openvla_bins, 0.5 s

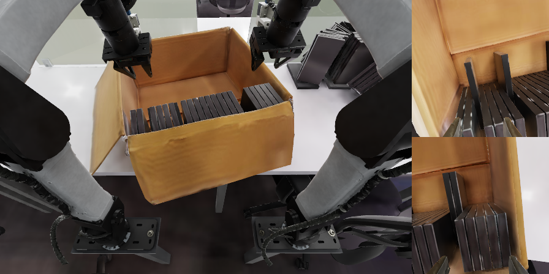R 151 -182 477, -3 33 94, 99 -13 8, 57. L -165 -163 486, 6 38 92, 99 -12 -1, 40. Camera 546, -1 -60 -80

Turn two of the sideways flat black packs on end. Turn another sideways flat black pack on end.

88 126 170 112 123 119 155 164 129 166 105 129 118 108
